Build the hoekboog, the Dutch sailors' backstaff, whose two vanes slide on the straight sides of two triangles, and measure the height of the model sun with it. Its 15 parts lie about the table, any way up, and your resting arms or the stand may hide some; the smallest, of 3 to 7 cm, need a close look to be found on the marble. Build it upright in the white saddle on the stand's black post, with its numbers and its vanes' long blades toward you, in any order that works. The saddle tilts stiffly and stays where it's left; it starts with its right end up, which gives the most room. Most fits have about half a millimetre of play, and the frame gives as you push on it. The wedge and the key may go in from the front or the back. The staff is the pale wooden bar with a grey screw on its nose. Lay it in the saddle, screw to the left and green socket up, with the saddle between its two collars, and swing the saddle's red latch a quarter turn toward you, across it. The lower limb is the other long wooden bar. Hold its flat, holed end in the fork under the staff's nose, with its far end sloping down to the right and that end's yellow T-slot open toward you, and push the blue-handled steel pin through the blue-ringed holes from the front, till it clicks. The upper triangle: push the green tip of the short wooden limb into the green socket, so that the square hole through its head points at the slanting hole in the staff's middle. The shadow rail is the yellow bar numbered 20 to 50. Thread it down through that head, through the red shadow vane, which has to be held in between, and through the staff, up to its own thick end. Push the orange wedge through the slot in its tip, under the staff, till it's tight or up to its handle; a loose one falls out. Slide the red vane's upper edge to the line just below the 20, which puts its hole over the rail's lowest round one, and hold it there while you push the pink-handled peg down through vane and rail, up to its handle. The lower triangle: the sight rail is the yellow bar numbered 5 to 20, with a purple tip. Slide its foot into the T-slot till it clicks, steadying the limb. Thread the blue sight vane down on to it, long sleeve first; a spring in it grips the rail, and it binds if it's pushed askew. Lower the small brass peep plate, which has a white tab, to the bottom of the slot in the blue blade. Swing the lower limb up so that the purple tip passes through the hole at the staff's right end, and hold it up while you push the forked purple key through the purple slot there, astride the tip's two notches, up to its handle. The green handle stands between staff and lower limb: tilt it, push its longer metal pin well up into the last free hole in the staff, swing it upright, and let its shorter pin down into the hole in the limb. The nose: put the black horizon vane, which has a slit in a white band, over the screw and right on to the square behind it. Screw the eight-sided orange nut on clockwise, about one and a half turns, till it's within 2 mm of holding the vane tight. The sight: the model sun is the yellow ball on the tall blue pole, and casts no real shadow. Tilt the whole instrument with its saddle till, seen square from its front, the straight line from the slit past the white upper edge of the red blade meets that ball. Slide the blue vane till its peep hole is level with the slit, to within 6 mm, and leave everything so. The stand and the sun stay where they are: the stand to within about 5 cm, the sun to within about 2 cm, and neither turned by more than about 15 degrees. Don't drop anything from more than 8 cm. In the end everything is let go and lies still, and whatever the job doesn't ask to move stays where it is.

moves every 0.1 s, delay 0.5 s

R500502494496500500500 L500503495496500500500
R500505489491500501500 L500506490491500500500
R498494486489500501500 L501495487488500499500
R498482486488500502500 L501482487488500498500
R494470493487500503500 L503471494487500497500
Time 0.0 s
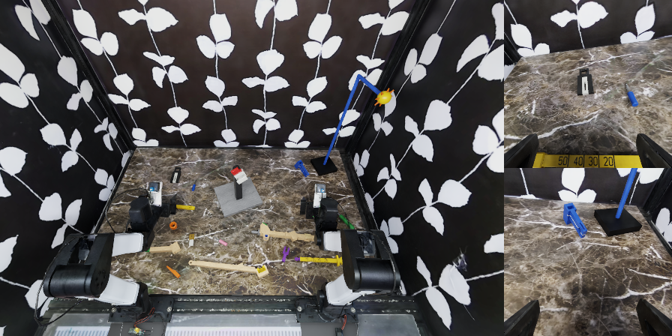C550 R569702382508542590600492495094 L411698382502537593599512494093

R491468498484500505500 L505470498484500496500
R486475499479500506500 L507478499478499494500
R481482496475499507500 L510483497474499493500
R479484489473499507500 L512484490472499492500
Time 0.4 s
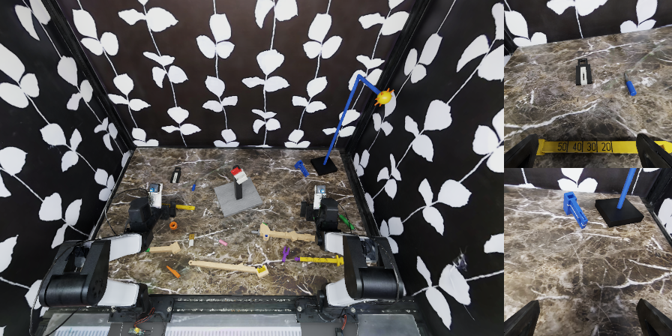C550 R569702379508549587600492495094 L411698379502545590599511493093

R480484484472500507500 L512486485471499492500
R480483475471500506500 L511487475470498492500
R480481468471500505500 L512485469469498493500
R482478459471501504500 L511481461470498493500
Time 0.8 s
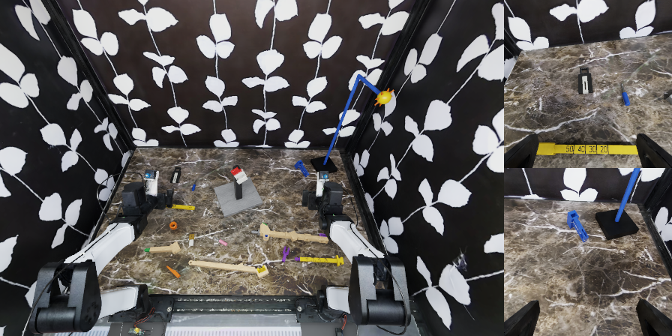C550 R567687382506556583600495496094 L411685382502553585599508492093

R484476453471501504500 L511477455470498493500
R486474446471501503500 L510476448470497494500
R487472442472501502500 L510474444471497494500
R488472444475501502500 L510474445474498495500
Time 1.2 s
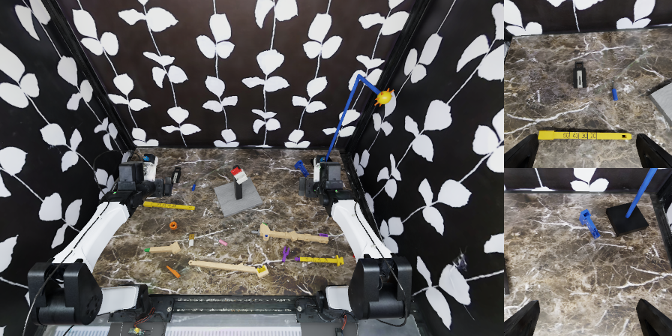C550 R561675383501571571600500498094 L413674382504569572600501493093

R490472447478501501500 L508474448477498495500
R492479462485501501500 L507479464485498496500
R493484476491500501500 L506483478491499497500
R496494484494500501500 L506493486494499498500
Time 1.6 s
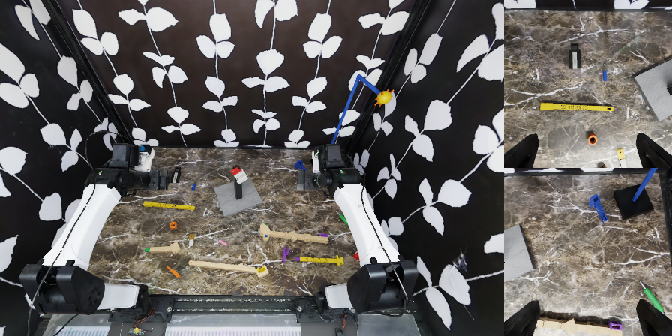C550 R556662375498583556600503498094 L416662374507583556600495496093

R498499490495500501500 L505497491495500498500
R498502492496500501500 L504500493496500498500
R497501494497500501500 L503499495497500498500
R497500496 L503499496
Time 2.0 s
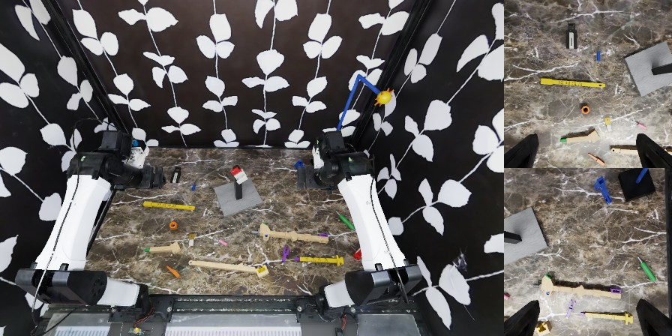C550 R553650365497589545600504498094 L417651364508589544600491498093

R497500496 L503498497
R497500497 L502498498
R498500498 L502499499
hold
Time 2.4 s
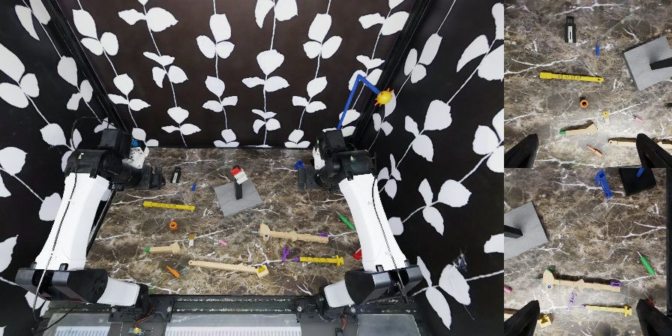C550 R553649362497590543600504498094 L418650362509591541600491498093

hold
hold
hold
R501504500499506502492
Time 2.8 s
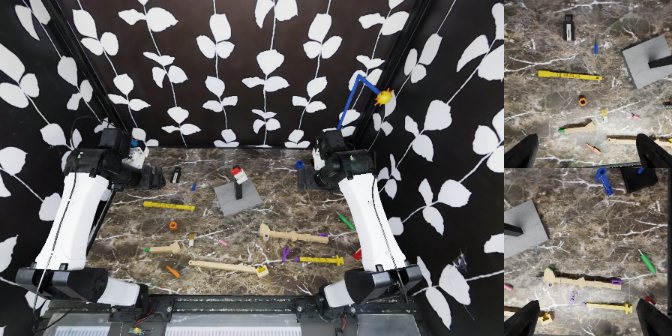C550 R552649362496591542600505498094 L418650361510591540599490499093

R502508499497513504492
R503519496494522507482
R505529494491529509486
R506539491487535511479
R507540492487538512485
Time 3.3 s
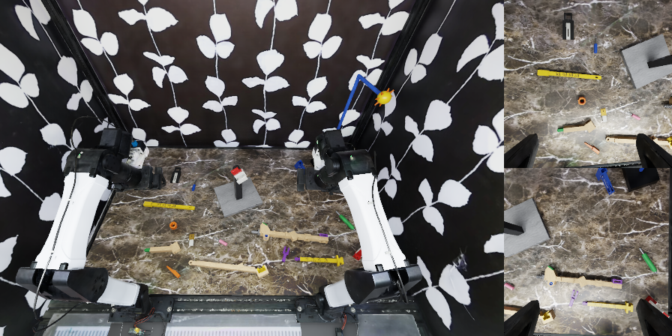C550 R552649361496591541600505498092 L418650361510591540599489499093

R508541493487540512479
R508542493487541512486
R508543493487541512491
R507544493486540512500
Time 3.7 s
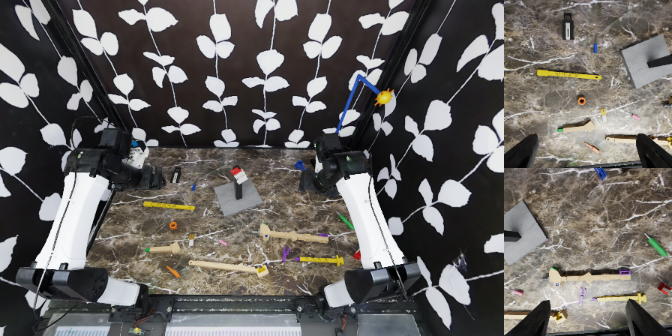C550 R553655359497594534597511477069 L418650361510591540599489499093

R507544493486540512500
R507545493486540512500
R507545493486540512500
R507544492486539512500
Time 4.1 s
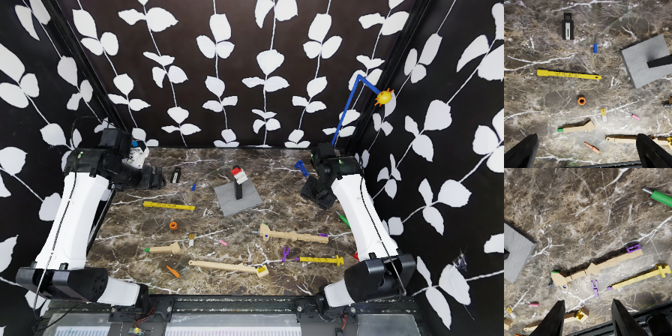C550 R554668356497598521580515442045 L418650361510591540599489499093

R507544492485539512500
R507544490485538511500
R507542489485534510500
R507539487486531509500
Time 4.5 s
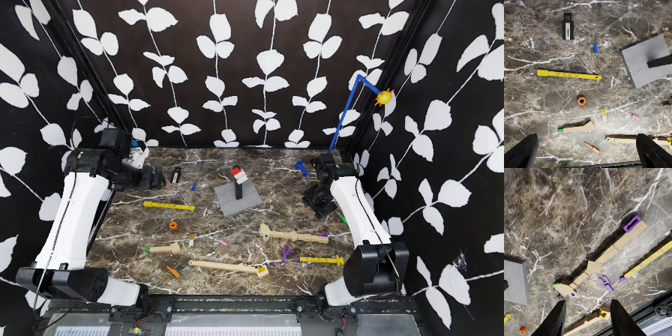C550 R556682352491599507550511414043 L418650361510591540599489499093

R506529487489522506500
R506522486491515504500
R503513490494508502500
R502509491495504501500
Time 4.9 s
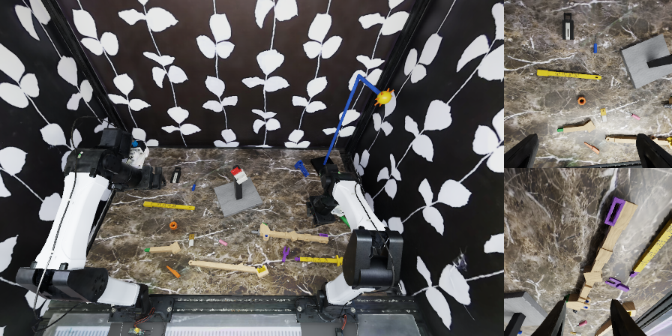C550 R559695349481598498513501401043 L418650361510591540599489499093

R502507491496502501500
R502506490496501500500
R502505490496501500500
R502505490495501500500
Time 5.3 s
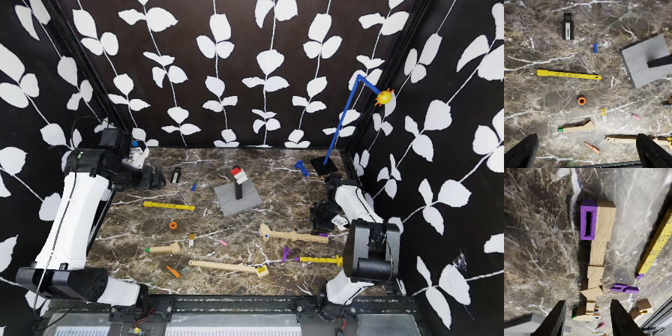C550 R560703347474596494492491401043 L418650361510591540599489499093

R502504491496501500500
R502503493497501500500
R501502494
R500500496
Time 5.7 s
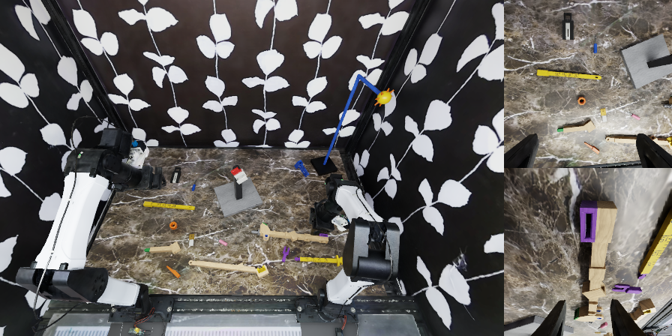C550 R560704347473596494490491401043 L418650361510591540599489499093

R500499498
R500499498
hold
hold
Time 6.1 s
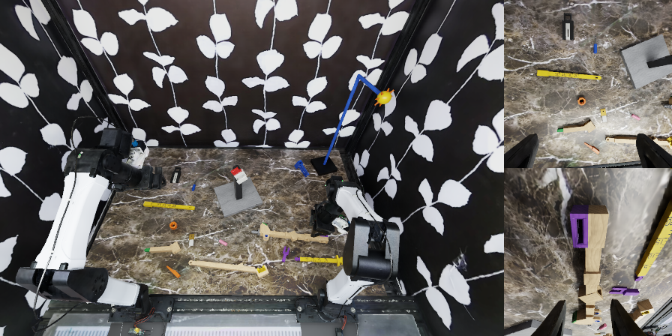C550 R561705345472596492489489401043 L418650361510591540599489499093

hold
hold
R499506504502500500500
R499511508504501499500
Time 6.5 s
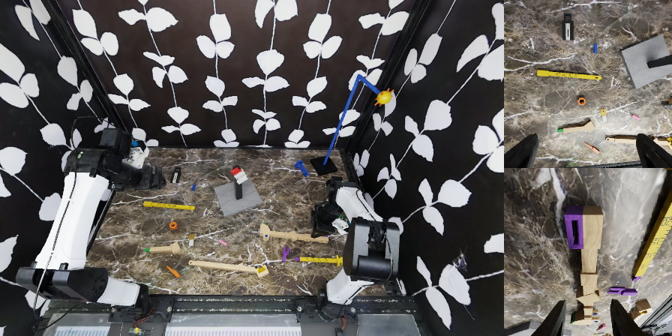C550 R561705345472596491489487401043 L418650361510591540599489499093

R497520508505501499500
R497523509505501499500
R496522509505501500500
R495519509505500500500
R495516508504500500500
R495513506503499500500
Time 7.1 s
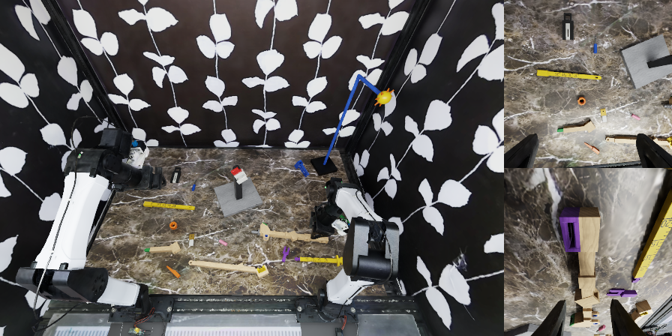C550 R561707344472596491488487402043 L418650361510591540599489499093

R496511506
R496509505
R496508503501499500500
R496508501
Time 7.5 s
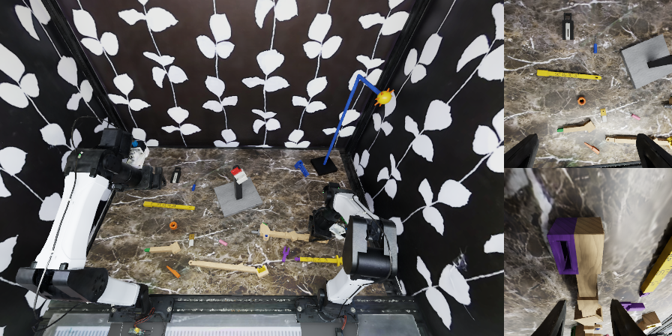C550 R560713343473596492486488402043 L418650361510591540599489499093

R496508500500499500500
R497506501
R497504503
R498503504
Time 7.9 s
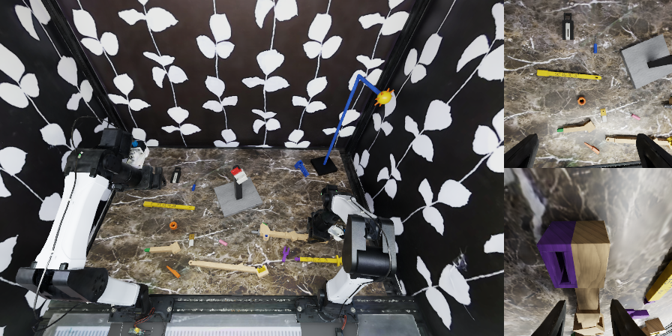C550 R559716343473596492487488402043 L418650361510591540599489499093

R498503504
R498503504
R498503504
R498503503
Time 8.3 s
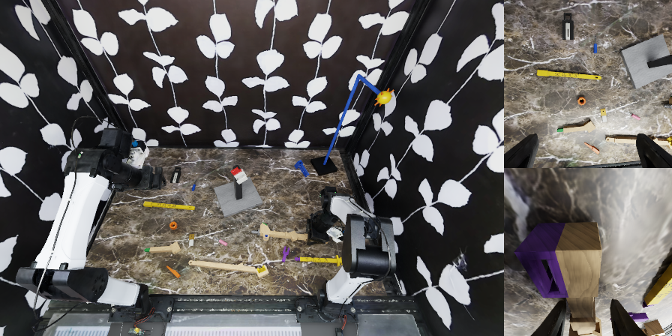C550 R559717342473596491487487402043 L418650361510591540599489499093

R499502502
hold
hold
hold
hold
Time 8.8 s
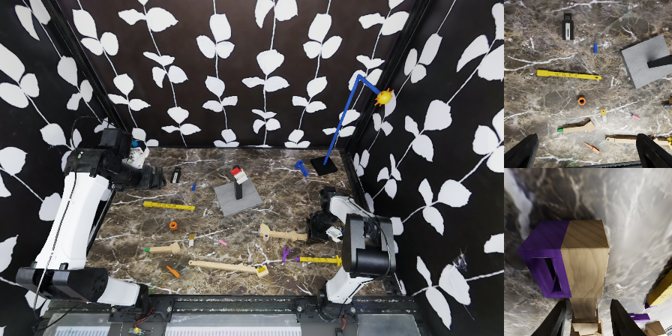C550 R559718343473596492487488402043 L418650361510591540599489499093

R500500500500499500460
R500500500500500501460
R500500500500500500481
R500500500500500500482
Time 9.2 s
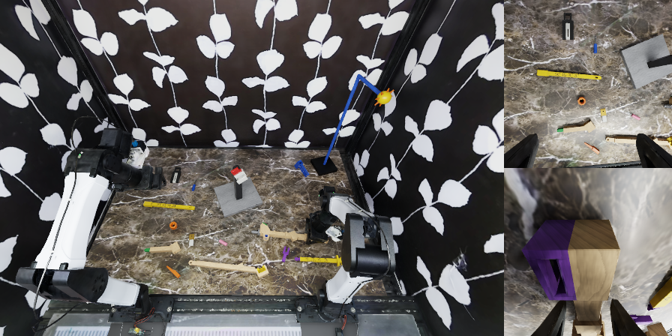C550 R558718343473596492487489401043 L418650361510591540599489499093

R500500500500500500482
hold
hold
hold
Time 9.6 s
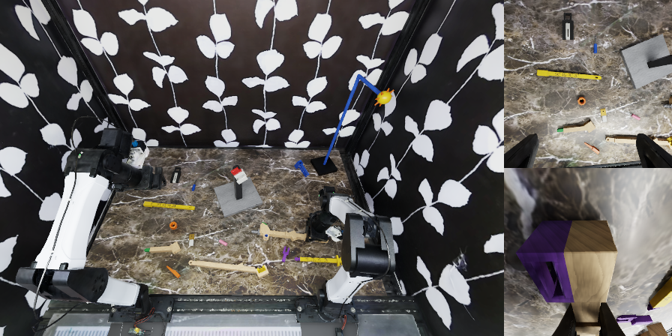C550 R558718343473596492487488401020 L418650361510591540599489499093

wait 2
R500495496498500500490 L506497496501504501500
R499491493496500500490 L512495491501509502500
R499480494497499501490 L526488483503518503500
R499470498499499501490 L535481475506525504500
R496463514508497501490 L541473469508528504500
R493460525516495502490 L542468467510529503500
R487462537524492504490 L532470474509522502500
R483465546530489505490 L522476481507516501500
R479465551534487506490 L509485489504508501500
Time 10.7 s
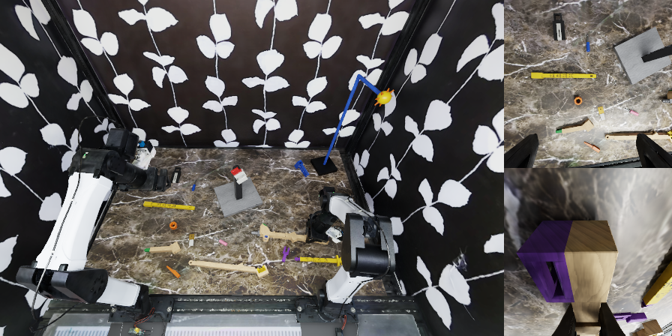C550 R558717342472595489488485402020 L424650359514591539599491488093

R477462555536485506490 L502490492503504500500
R475456553537485506490 L498492494
R474453551537485506490 L498493495
R475449547536485506490 L497493495
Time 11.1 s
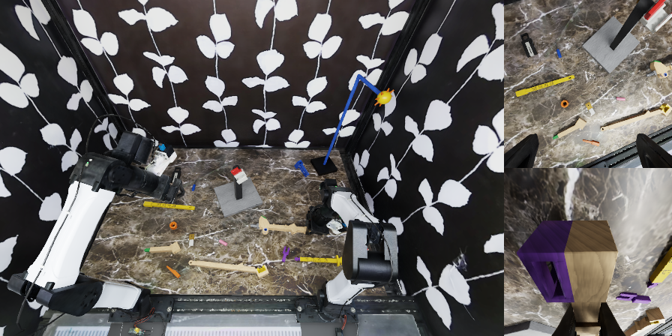C550 R557709348472596500492497400020 L439643352523588541591495460093

R475447544536486505490 L497493495
R476446540534486505490 L497493495
R476444537534487505490 L498493497
R477443533532487505490 L499496499
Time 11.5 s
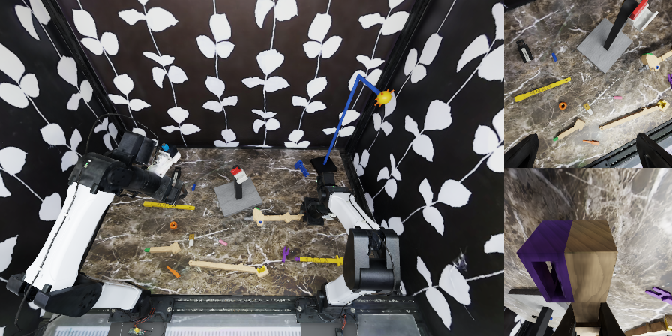C550 R551703360467592521504523403020 L441641351525588541589496455093

R477442531532487504490 L499499500
R476440528532487504490
R476437526533487504490
R476432524534487505490
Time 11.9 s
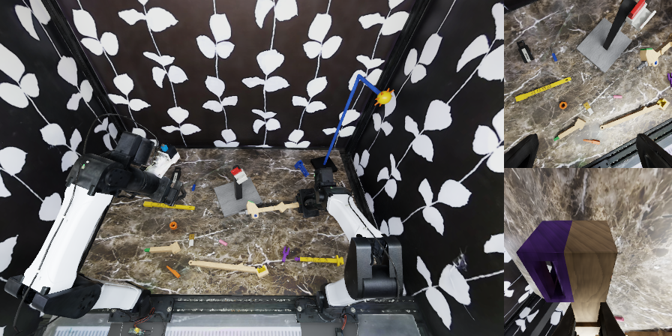C550 R544695369460583538514547413020 L440640350525587542589496455093

R476429523535487505490
R475425520537487505490
R474422517538486504490
R474418514540486504490
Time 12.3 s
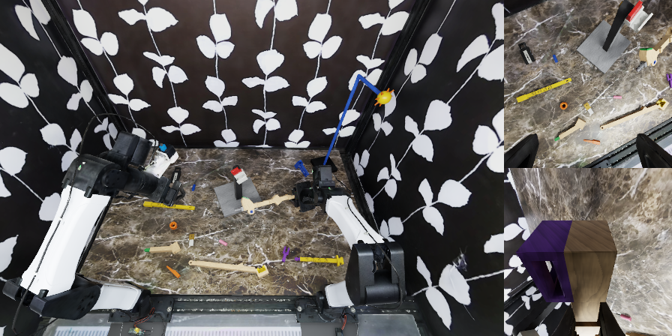C550 R539687374454574549521563425020 L440639349525587543589496454093

R475416511540487503490
R477419512541490501490
R479422512541493500490
R479429515540497498490
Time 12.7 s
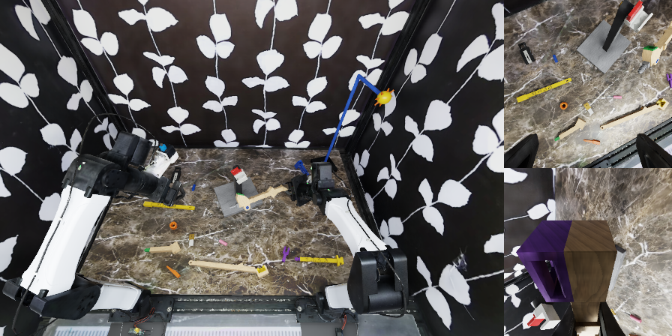C550 R533676379447561558526578443020 L440639349525587543589496454093

R482436517539502497490
R482443516537505497490
R483449515535507498490
R484454514532506499490
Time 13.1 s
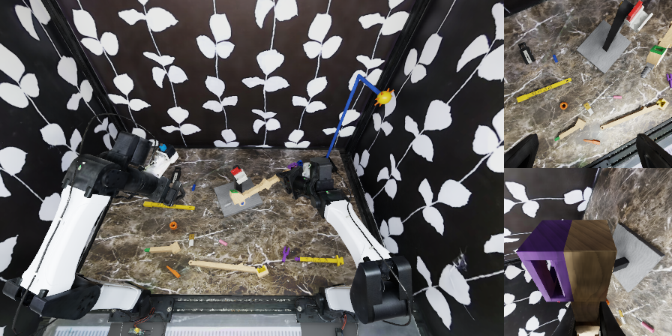C550 R526663381439545566530589467020 L440639349525587543589496454093

R485458514530505501490
R491470516524504502490
R494480515520503502490
R499486514515502502490
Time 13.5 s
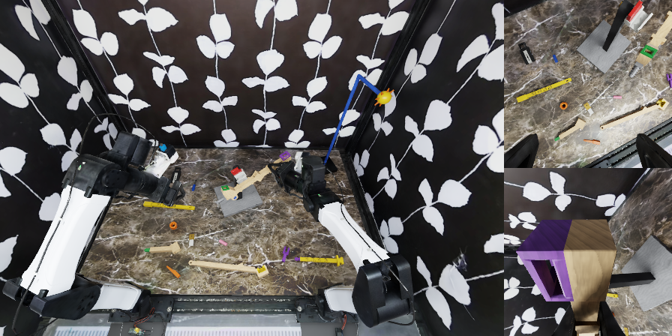C550 R518654384439530573535593491020 L440639349525587543589496454093

R501488512512502502490
R503485509510502502490
R504485506509502501490
R504485505508502501490
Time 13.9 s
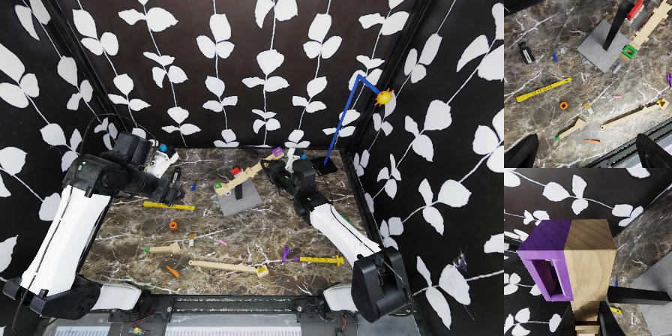C550 R512652387441520578538593505020 L440639349525587542589496454093

R504485504508502501490
R504485504508502501490
R504485504508502501490
R503485504507501501490
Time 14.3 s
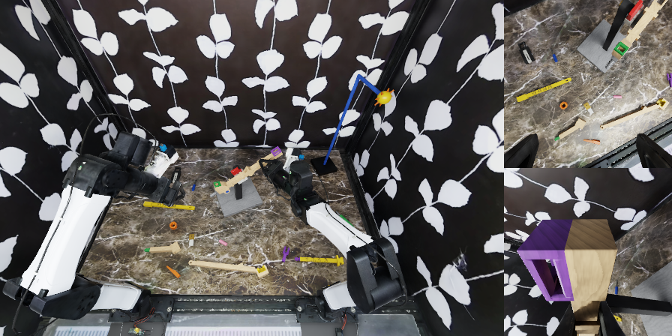C550 R511654390441516579537593508020 L440639349525587542589496454093

R502486503506501501490
R501487501505501501490
R501489501504500501490
R501492500
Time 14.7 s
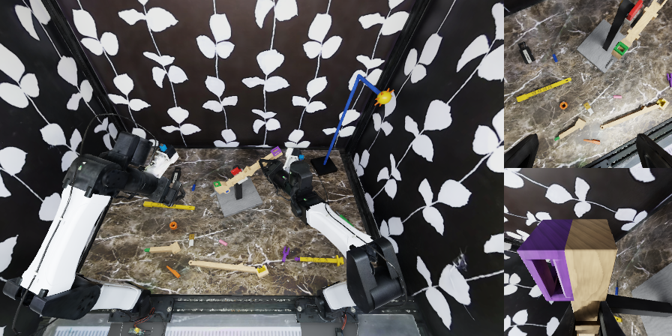C550 R511654390441516579537592509020 L440639349525587542589496454093

R500494499
R500495499
R499496499
R499497499
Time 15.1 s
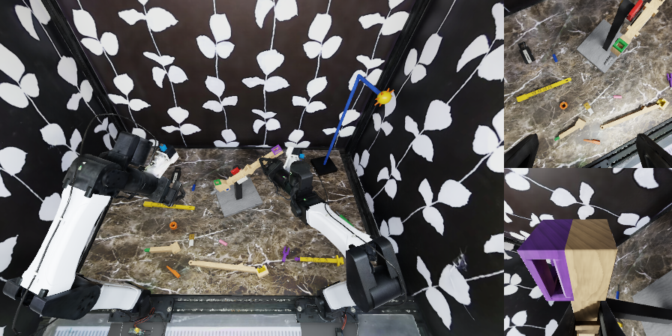C550 R511652391442513580537592513020 L440639349525587542589496454093

R500497499
R500497499
R500497499
R500497499
